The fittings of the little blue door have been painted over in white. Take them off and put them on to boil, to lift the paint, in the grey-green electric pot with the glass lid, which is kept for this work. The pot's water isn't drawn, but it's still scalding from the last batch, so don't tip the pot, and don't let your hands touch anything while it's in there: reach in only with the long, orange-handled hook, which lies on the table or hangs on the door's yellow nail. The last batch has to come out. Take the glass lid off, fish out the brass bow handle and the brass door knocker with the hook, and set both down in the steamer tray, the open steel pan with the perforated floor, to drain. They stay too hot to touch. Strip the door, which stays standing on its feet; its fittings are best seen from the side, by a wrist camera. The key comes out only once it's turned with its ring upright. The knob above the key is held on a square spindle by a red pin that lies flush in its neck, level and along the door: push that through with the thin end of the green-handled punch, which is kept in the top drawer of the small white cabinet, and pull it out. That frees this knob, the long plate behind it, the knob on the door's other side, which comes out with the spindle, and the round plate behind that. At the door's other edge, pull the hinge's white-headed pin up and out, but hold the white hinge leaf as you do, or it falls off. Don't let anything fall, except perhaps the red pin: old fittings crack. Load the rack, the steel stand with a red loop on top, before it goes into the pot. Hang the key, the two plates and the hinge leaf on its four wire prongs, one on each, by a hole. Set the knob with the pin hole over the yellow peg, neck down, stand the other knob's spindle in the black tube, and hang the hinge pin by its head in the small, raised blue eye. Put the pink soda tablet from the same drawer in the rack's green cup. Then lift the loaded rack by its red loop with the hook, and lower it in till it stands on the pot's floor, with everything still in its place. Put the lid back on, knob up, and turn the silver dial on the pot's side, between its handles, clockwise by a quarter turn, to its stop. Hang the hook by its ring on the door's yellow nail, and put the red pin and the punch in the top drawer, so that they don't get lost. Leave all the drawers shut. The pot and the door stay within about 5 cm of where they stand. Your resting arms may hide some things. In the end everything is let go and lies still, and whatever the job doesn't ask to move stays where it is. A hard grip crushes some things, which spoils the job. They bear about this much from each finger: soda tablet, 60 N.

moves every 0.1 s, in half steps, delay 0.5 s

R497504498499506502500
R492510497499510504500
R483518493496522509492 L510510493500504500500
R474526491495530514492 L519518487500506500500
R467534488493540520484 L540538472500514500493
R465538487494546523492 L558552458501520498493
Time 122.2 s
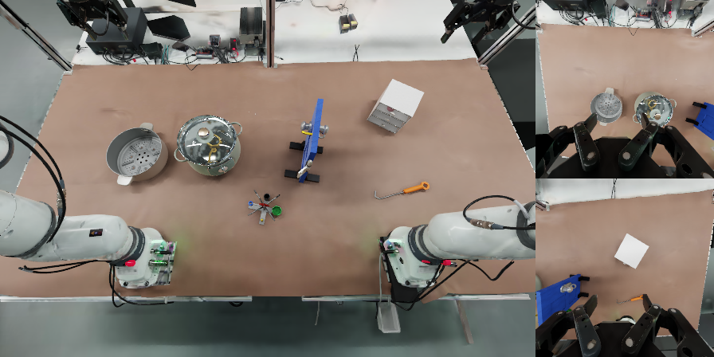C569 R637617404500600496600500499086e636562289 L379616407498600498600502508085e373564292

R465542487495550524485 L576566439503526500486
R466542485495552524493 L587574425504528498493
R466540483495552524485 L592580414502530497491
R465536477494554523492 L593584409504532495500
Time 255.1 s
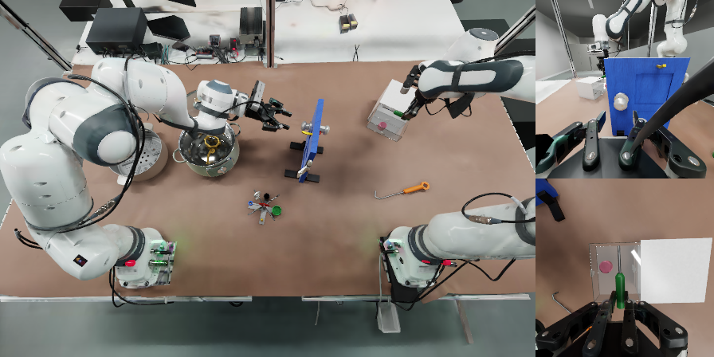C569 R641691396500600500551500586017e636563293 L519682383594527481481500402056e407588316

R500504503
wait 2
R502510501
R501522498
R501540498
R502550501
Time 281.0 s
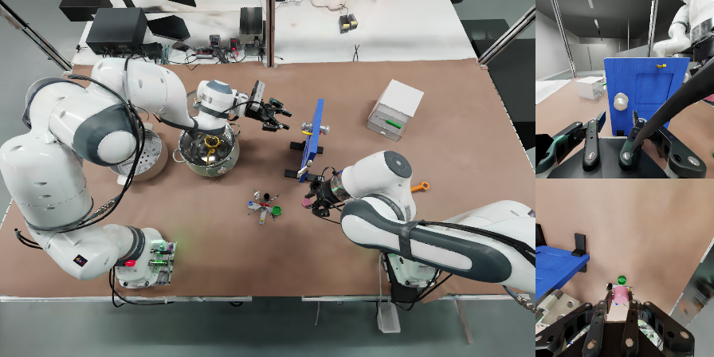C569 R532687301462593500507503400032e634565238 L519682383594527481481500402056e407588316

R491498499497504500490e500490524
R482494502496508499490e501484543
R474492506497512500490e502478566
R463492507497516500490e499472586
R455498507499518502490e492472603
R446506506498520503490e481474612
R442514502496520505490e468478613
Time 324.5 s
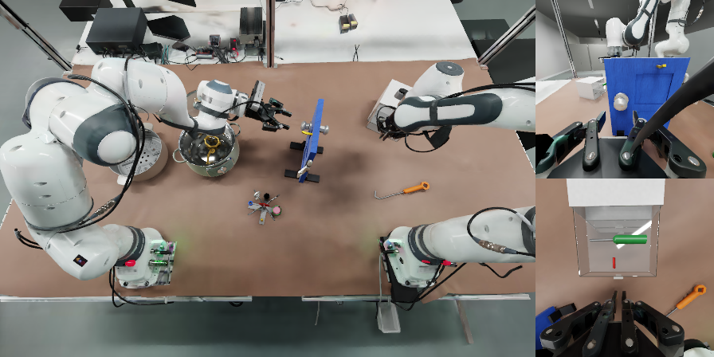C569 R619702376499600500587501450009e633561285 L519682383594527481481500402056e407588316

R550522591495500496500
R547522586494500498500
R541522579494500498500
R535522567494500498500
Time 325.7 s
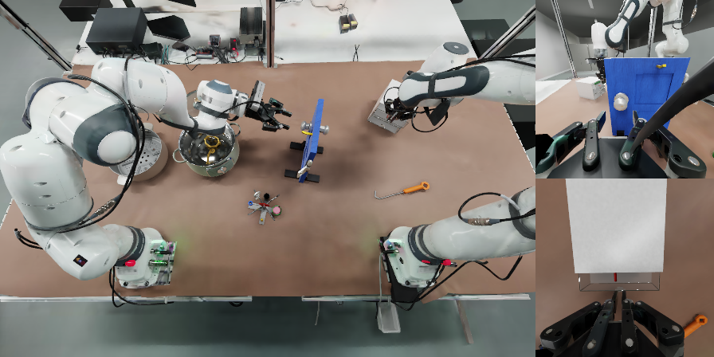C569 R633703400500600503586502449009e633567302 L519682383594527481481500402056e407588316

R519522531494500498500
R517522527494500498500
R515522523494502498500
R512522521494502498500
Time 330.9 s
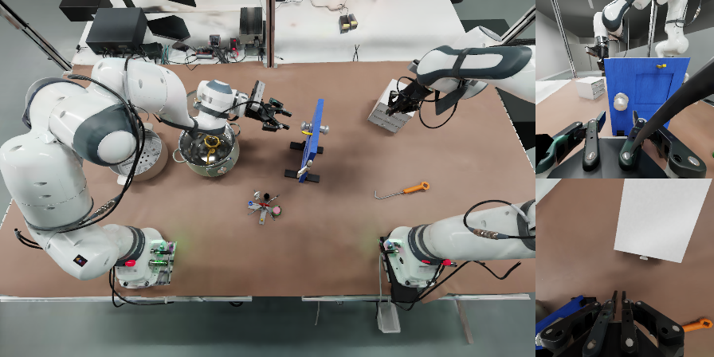C569 R621687396474597504592526472009e635562290 L519682383594527481481500402056e407588316

R439496461527466532509
R439496461527468532518
R441496462528470533509
R441496462531472532518
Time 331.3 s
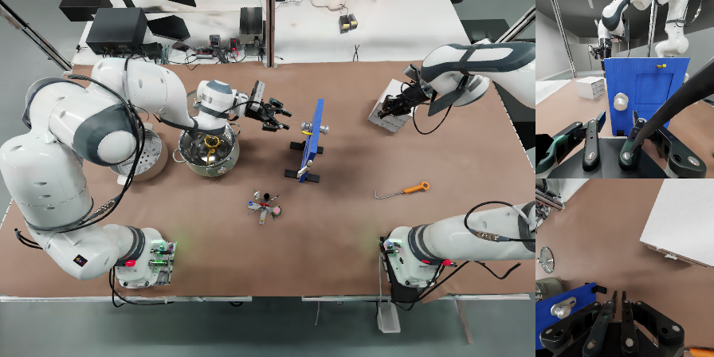C569 R611687393456590508589544492011e635562289 L519682383594527481481500402056e407588316

R441498462531472532510
R443500463532474531518
R444504465532476531510
R445508467533478529511
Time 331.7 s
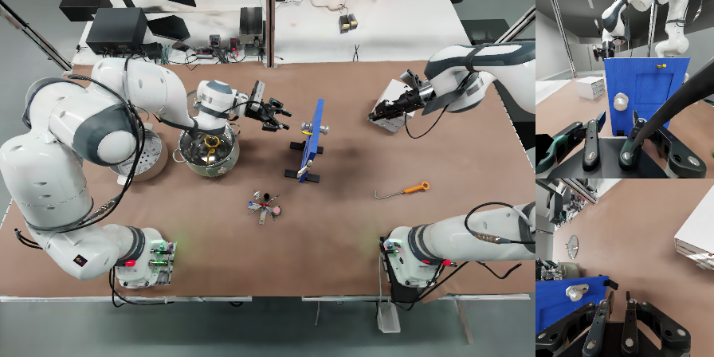C569 R602687390440579510580559514028e635562288 L519682383594527481481500402056e407588316

R445512467533478529500
R445518470534480527500
R446522473534482527500
R446524473536484529500
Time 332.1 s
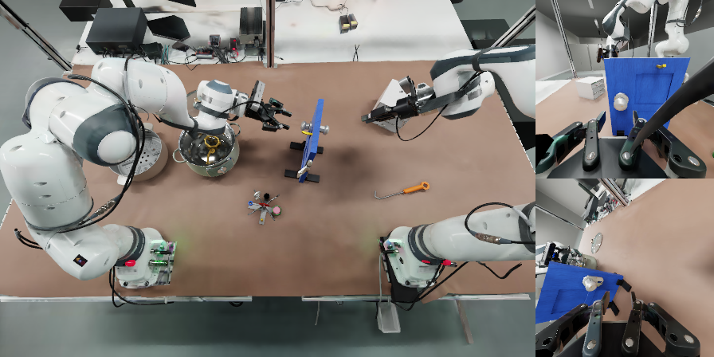C569 R592684386425565513564568536047e635562288 L519682383594527481481500402056e407588316

R446526473536486529500
R447526474536488529500
R447526474536488529500
R452526475533490526500
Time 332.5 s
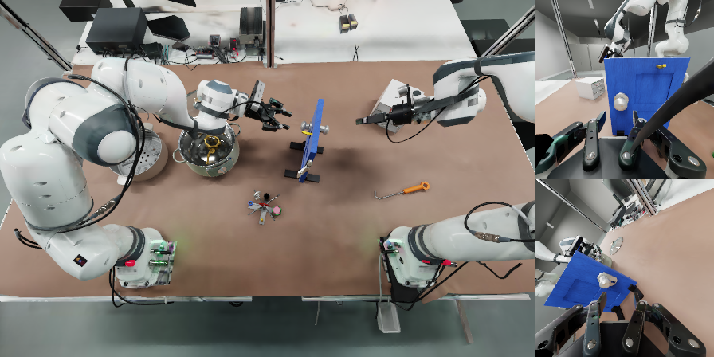C569 R584682382414548514547568556054e635562290 L519682383594527481481500402056e407588316

R453526476530490524500
R462528480523492519500
R469528485517494515500
R477526494510498507500
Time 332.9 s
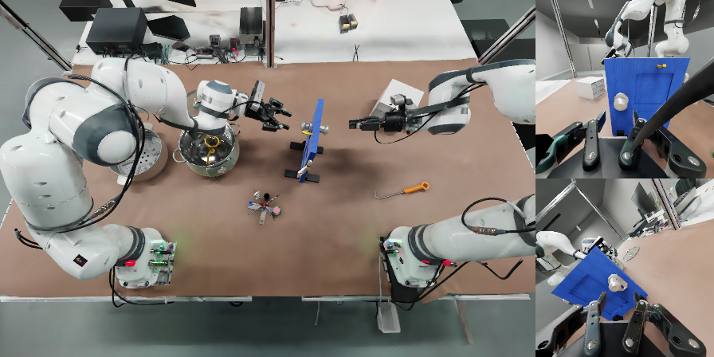C569 R575681378406530515531562573054e634564296 L519682383594527481481500402056e407588316

R484524498
R488522499
R491520499
R491522499
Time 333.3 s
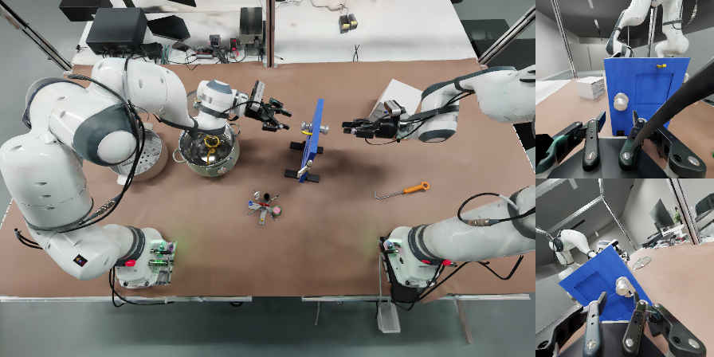C569 R569681375402515513518552583054e633567304 L519682383594527481481500402056e407588316

R492522497
R494522498
R494520498
R494520498
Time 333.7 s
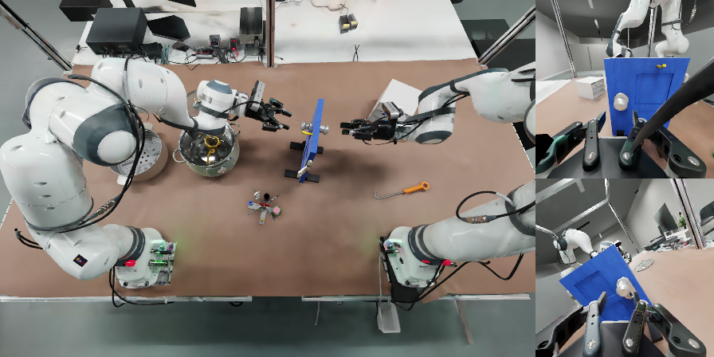C569 R568681375401512512517550585054e633569306 L519682383594527481481500402056e407588316

R494520498
R494520498
R494520498
R494518498
R497514498
R499508502
R500504503
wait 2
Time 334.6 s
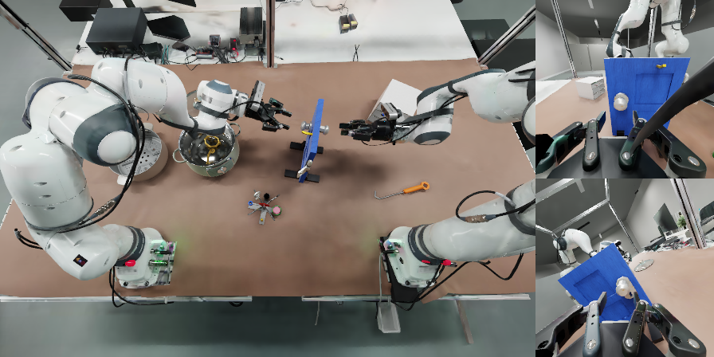C569 R567682374401511513517550585054e633569307 L519682383594527481481500402056e407588316

hold
hold
R489504502
R476508502
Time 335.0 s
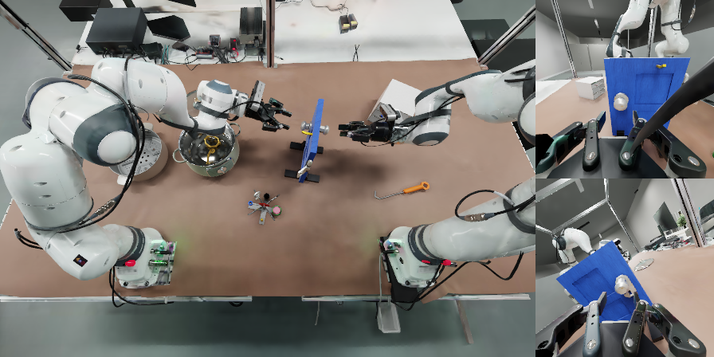C569 R567684374401511513517550585054e632570308 L519682383594527481481500402056e407588316

R462512502
R454514502
R464514501
R470512503
R476510505
R478508506
R479508505
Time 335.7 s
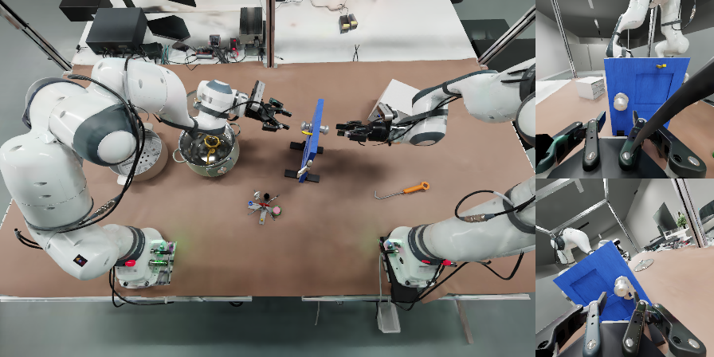C569 R563684375402511513517550585054e631570309 L519682383594527481481500402056e407588316

R479506505
R482506504
R482506504
R482506504
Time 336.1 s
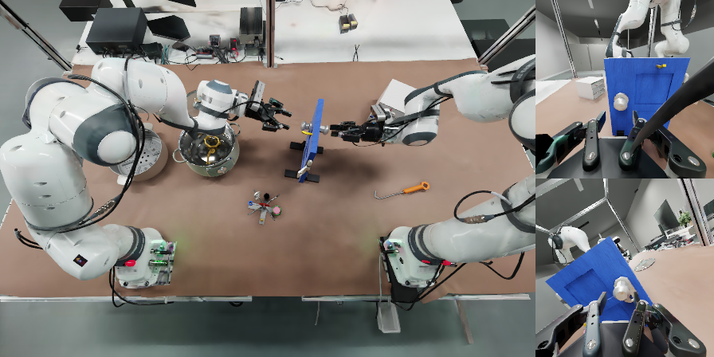C569 R558685375401511513517550585054e629571310 L519682383594527481481500402056e407588316

R488506503
R493506503
R499504502
R500504503
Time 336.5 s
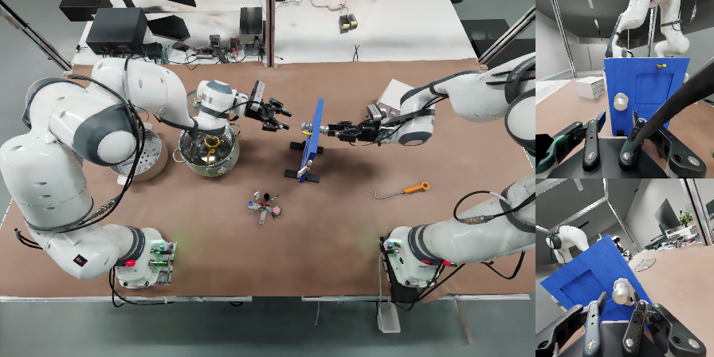C569 R555685375401511513517550585054e628571311 L519682383594527481481500402056e407588316

hold
hold
R500502500500500500460
R500502500500500500460
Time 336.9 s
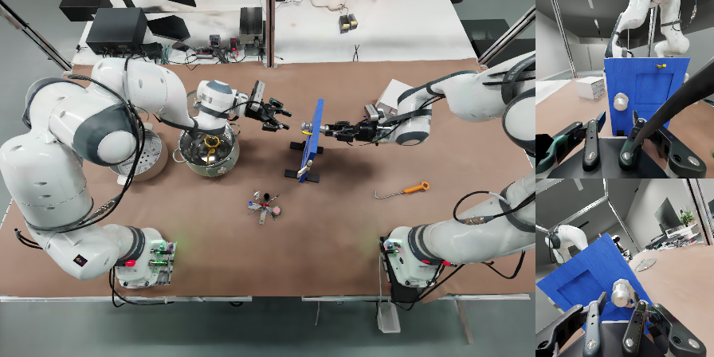C569 R553686376401511512517550585054e627572311 L519682383594527481481500402056e407588316

R500502500500500500460
R500500500500500500462
R500500500500500500462
R500500500500500500462
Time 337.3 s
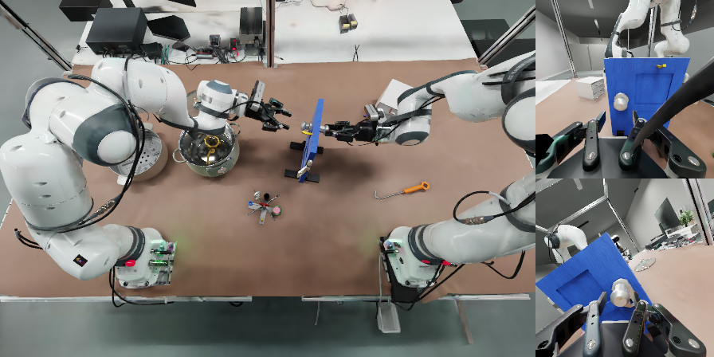C569 R553686376401512513517550585053e627572311 L519682383594527481481500402056e407588316

hold
hold
hold
hold
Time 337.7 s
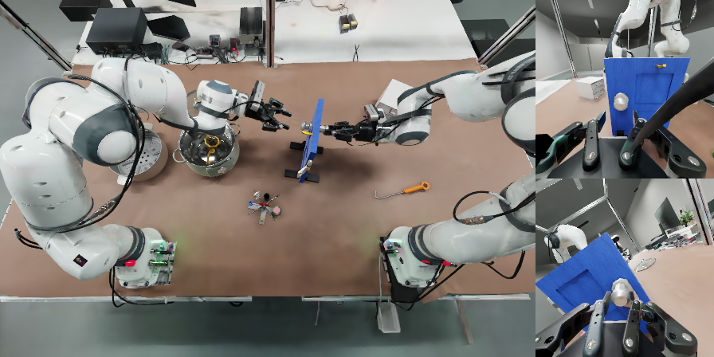C569 R553686376401512513517550585038e627572311 L519682383594527481481500402056e407588316

R508500499
R514500498
R522500496
R529500494
R537500493
R543500489
R548500488
R554500487
R558498485
R558496485
R557494487
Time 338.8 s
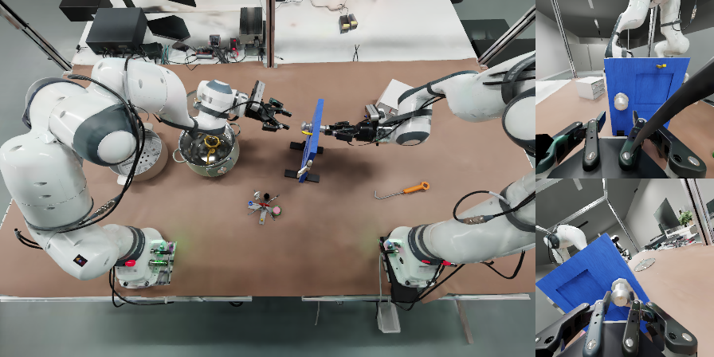C569 R554686376402512513517550585038e627572311 L519682383594527481481500402056e407588316

R545490483
R536486477
R529482474
R528480471
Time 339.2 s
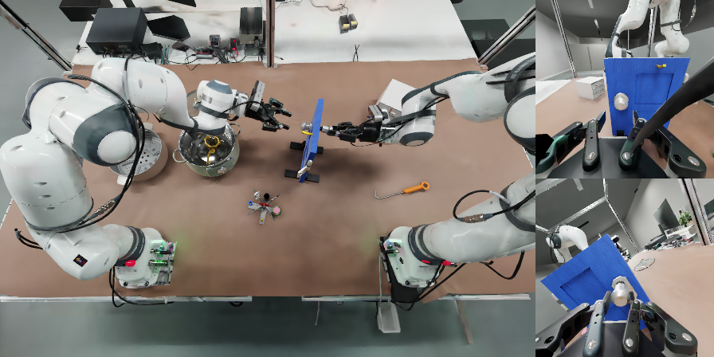C569 R558687376402512513517550585038e629572311 L519682383594527481481500402056e407588316

R530478472
R527476473
R523476475
R519476474
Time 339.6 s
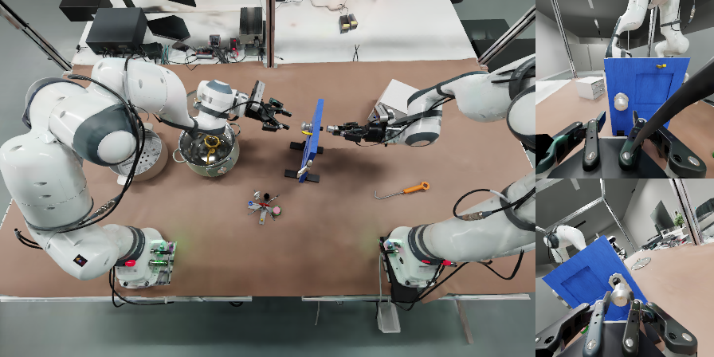C569 R563688377402513515520550584038e630572312 L519682383594527481481500402056e407588316

R514476473
R514476473
R514476473
R513476475
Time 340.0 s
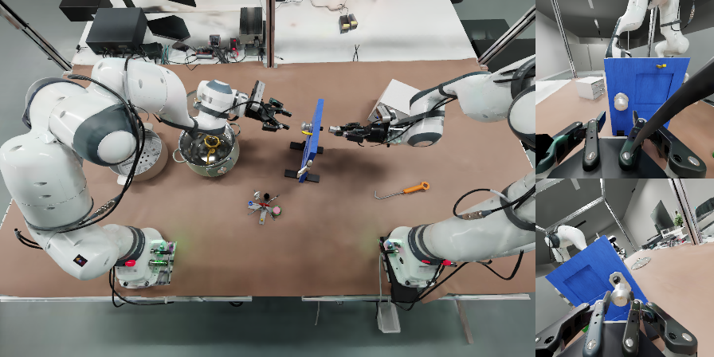C569 R565688376402513515519550584038e631572312 L519682383594527481481500402056e407588316

R513476475
R513476475
R513476475
R513476475
R512478479
R511480485
R506484492
R502488494
R500494497
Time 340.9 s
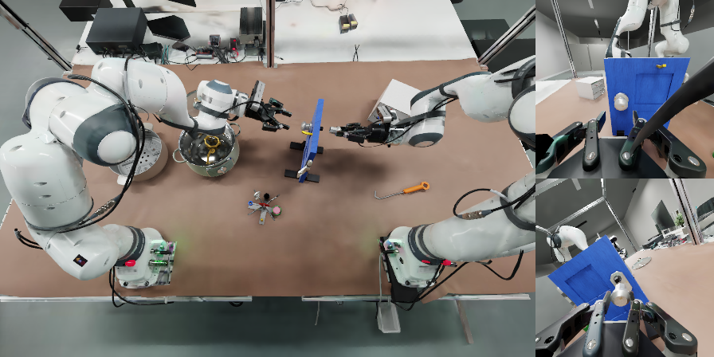C569 R566688375402513513518550585038e631572311 L519682383594527481481500402056e407588316

hold
hold
hold
R500496500497502493490
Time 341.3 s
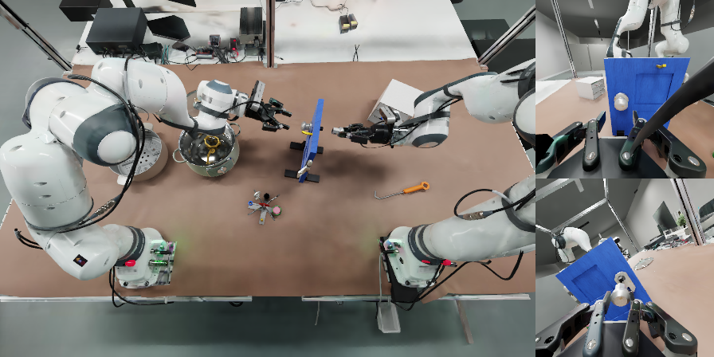C569 R567686373401511513517550585038e632571310 L519682383594527481481500402056e407588316

R500494500495502486490
R501490498490504476490
R498484496485504467490
R495474494482504457490
R493466490481506452490
R493462490480508449490
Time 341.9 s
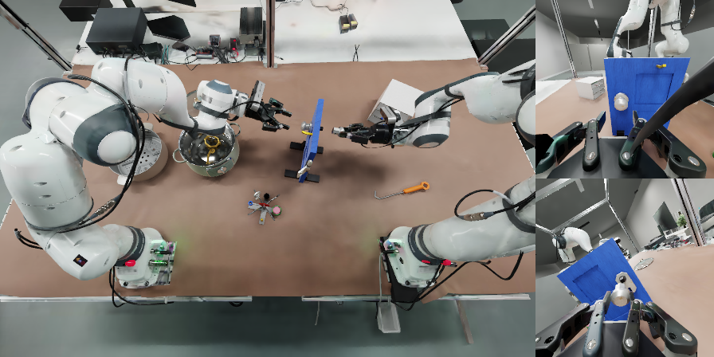C569 R568685373402512513517550585038e632570308 L519682383594527481481500402056e407588316

R494460488480508449490
R495464489480508449490
R499468492480510449490
R496472495480510449490
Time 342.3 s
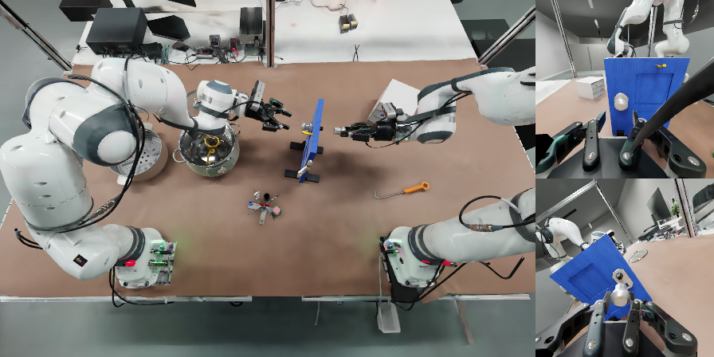C569 R569685373405528513526552581038e633565298 L519682383594527481481500402056e407588316

R495472496480512449490
R494470498482512450490
R490466503484512451490
R486464505485512452490
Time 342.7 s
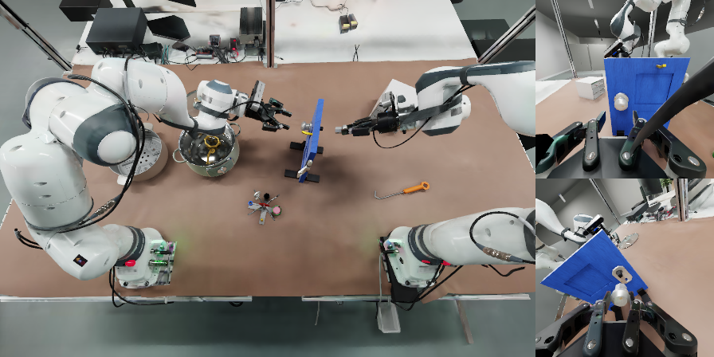C569 R569680371417554510542550576038e634560280 L519682383594527481481500402056e407588316

R485462507485514452490
R482460504485514452490
R480458498481514454490
R475454490480516456490
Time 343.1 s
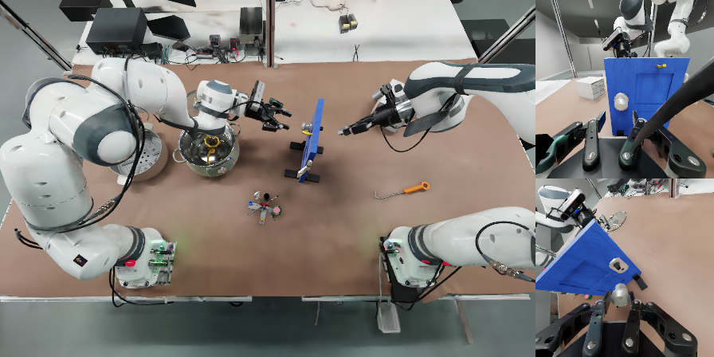C569 R571677368436577505558544569038e634559269 L519682383594527481481500402056e407588316

R471452486482516457490
R467452481482518460490
R460452476485518462490
R456454473486518468490
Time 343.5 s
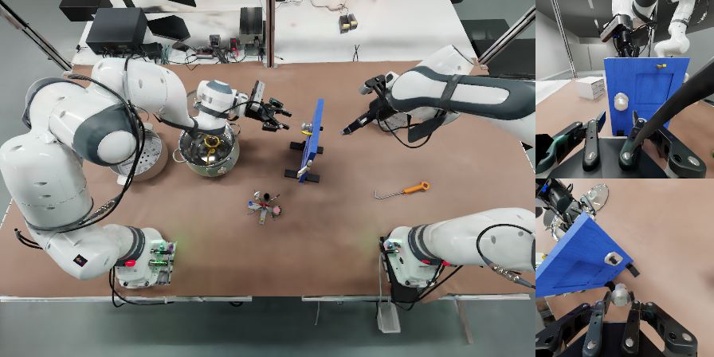C569 R572673367460592501572531562038e633560265 L519682383594527481481500402056e407588316

R451456469487518471490
R446458466489518475490
R441460462489518477490
R436462456491520481490
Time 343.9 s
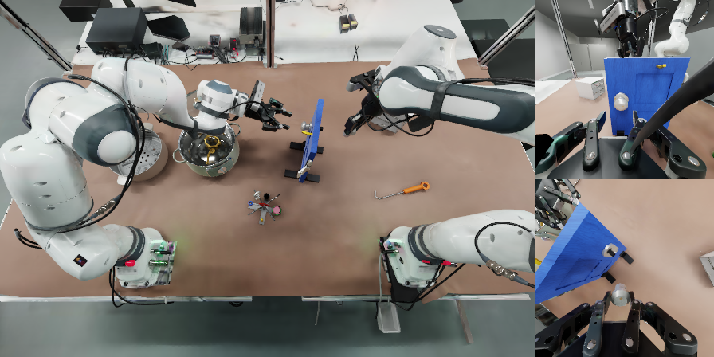C569 R571668362483598494582517554038e630560263 L519682383594527481481500402056e407588316

R429462451493520485490
R425460443497520488490
R423458436498520489490
R425456436498520489490
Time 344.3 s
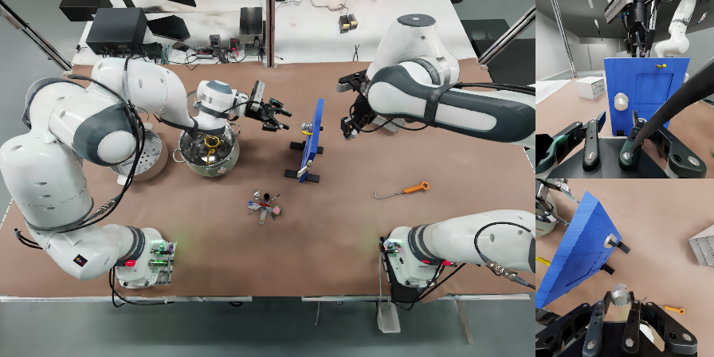C569 R569661355499599489589505545038e628560262 L519682383594527481481500402056e407588316

R426454432500520490490
R426454429499522492490
R425454426500522493490
R437464444500516497490
